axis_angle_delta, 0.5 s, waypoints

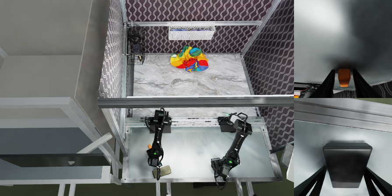R -369 -131 17, 2 0 -100, -12 99 0, 85. L -260 373 19, 23 11 -97, -45 90 0, 41. Camera -588 419 1592, 46 0 -89, -1 -100 0

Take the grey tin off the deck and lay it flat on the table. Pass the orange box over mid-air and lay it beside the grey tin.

right position: -0.1 0.1 0.2; rotation: -0.10 0.63 -0.77 0.2; gripper: 5.9
left gripper: 1.5
